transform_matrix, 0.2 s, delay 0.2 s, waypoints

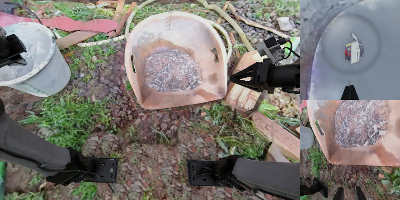R 284 -255 208, 33 65 -69, 0 -73 -69, 17. L 357 478 178, 18 17 -97, 60 -80 -3, 1. Camera 55 4 598, 36 2 -93, 3 -100 -1
right matrix: 0.945 -0.004 0.326 0.284 -0.227 -0.725 0.650 -0.255 0.234 -0.688 -0.687 0.208; gripper: 0.017
left matrix: 0.781 0.598 0.180 0.357 0.574 -0.801 0.170 0.478 0.246 -0.030 -0.969 0.178; gripper: 0.001

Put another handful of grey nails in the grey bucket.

right matrix: 0.946 -0.007 0.323 0.284 -0.226 -0.729 0.646 -0.255 0.231 -0.685 -0.691 0.208
left matrix: 0.820 0.546 0.172 0.379 0.549 -0.835 0.037 0.473 0.164 0.064 -0.984 0.064; gripper: 0.000
